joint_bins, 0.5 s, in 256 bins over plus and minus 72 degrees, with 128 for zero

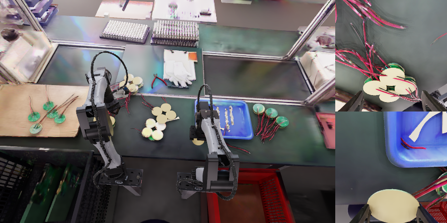R joints 4 74 51 -66 1 3, 199 -184 85, 1 -2 -100, 1 -100 2, 59. L joints 15 106 91 -77 0 62, 323 282 120, -5 -1 -100, -73 -68 4, 75. Camera -160 -32 964, 50 2 -87, 7 -100 2

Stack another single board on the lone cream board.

66 137 128 135 119 74 119 90 146 149 123 128 60 207
